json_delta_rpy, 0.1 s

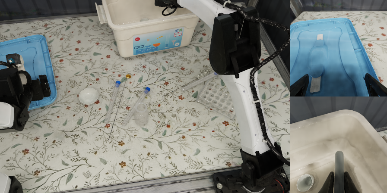R 626 -201 148, 73 -26 -63, -30 -95 5, 13. L 403 315 47, 87 11 -47, 10 -99 -6, 91. Camera -141 8 711, 54 -8 -84, -14 -99 0

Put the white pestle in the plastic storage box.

{"right": {"position": {"x": 1.3, "y": -0.7, "z": -16.3}, "rotation": {"roll": 0.6, "pitch": 2.0, "yaw": 0.0}, "grip": 0.00}}
